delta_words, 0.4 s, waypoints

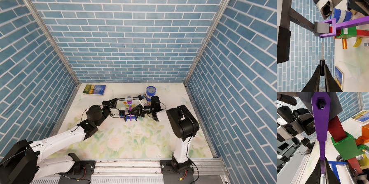R -44 659 365, -99 5 -13, -8 56 82, 9. L -147 576 405, 42 15 90, 2 99 -17, 11. Camera 801, 1 77 64, 100 -1 0

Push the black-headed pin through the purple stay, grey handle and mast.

R right 0 close 9 L right 4 down 1 near 3 ccw 1 close 11
